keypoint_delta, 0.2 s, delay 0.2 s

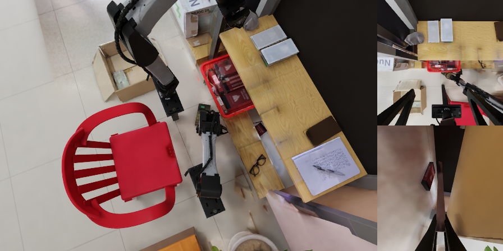R 260 1121 196, 98 19 -2, 19 -98 6, 12. L 143 467 462, 44 88 17, 38 -1 -93, 93. Camera 1232, 0 98 20, 100 0 0

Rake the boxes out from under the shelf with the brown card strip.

R527510496502485485497510487 L500500500
